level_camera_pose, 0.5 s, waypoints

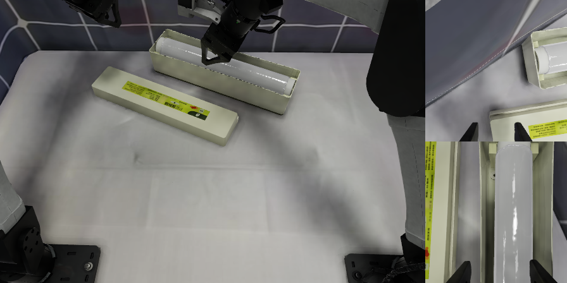R -5 449 497, -46 87 18, 39 1 92, 53. L -219 407 551, 23 92 31, 81 -1 -58, 33. Camera 549, 0 86 52, 100 1 0
R499612374454587518539501592053 L445602388523592531581499442033

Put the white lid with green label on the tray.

R479613352458589518542502591094 L445602388523592531581499442034
